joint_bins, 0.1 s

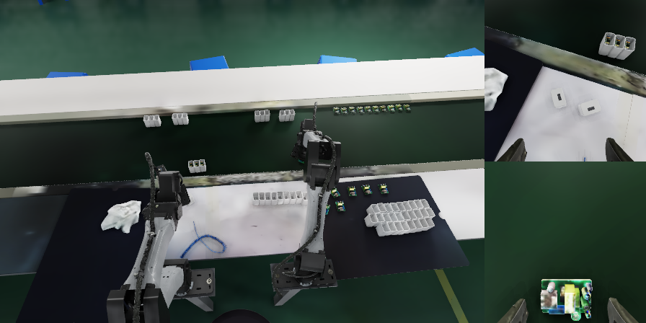R joints -11 140 100 -33 7 20, 504 -316 0, 25 -16 -95, -53 -85 1, 67. L joints -2 55 34 -30 -14 -16, 269 232 178, 62 22 -75, 33 -94 -1, 66. Camera -157 8 984, 56 -3 -83, -7 -100 -1

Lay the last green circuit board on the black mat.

128 129 128 128 128 128 187 128 128 128 128 128 128 183
